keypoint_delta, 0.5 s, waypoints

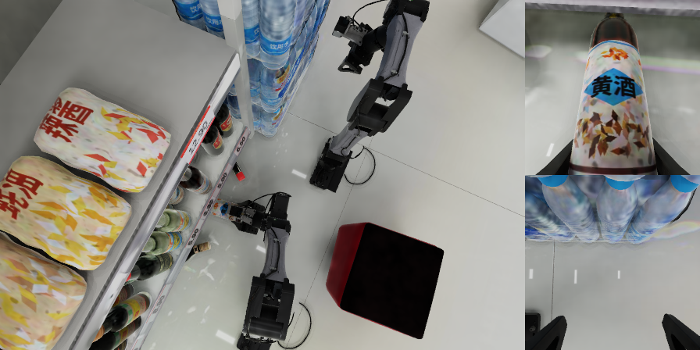R 274 736 538, -40 89 23, 41 -5 91, 92. L -91 930 37, -79 57 23, 29 2 96, 59. Camera 957, 0 98 19, 100 0 0

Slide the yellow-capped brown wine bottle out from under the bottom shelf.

R500500500 L557470417581556501552555538
